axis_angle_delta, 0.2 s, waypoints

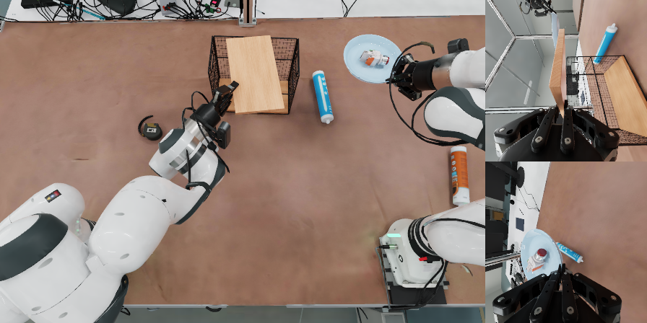R 432 -411 310, 49 25 -83, -74 -38 -55, 4. L 447 56 266, 80 -59 -4, 0 6 -100, 13. Camera -89 22 1038, 35 1 -94, -1 -100 -1

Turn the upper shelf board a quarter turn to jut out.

right position: 0.0 0.0 0.0; gripper: 0.0
left position: -1.8 1.3 -1.5; rotation: -0.38 -0.05 -0.92 7.7; gripper: 0.0
